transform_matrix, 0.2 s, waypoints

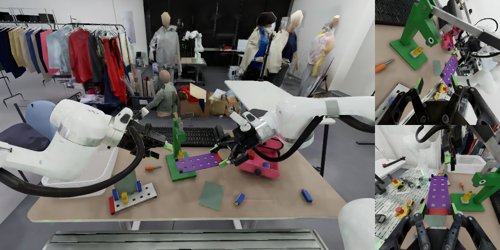R 363 -115 167, -25 85 -47, 96 28 0, 71. L 368 74 189, 20 -79 -58, -30 -61 73, 84. Camera -118 11 589, 86 -3 -50, -2 -100 2
right matrix: -0.128 0.961 -0.245 0.363 0.451 0.276 0.849 -0.115 0.883 -0.002 -0.469 0.167; gripper: 0.071
left matrix: 0.932 -0.301 0.202 0.368 -0.027 -0.613 -0.790 0.074 0.361 0.730 -0.580 0.189; gripper: 0.084

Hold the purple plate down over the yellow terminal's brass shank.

right matrix: -0.132 0.961 -0.245 0.364 0.449 0.278 0.849 -0.115 0.884 0.002 -0.468 0.166; gripper: 0.030
left matrix: 0.871 -0.446 0.207 0.360 -0.113 -0.592 -0.798 0.073 0.478 0.672 -0.566 0.193; gripper: 0.083
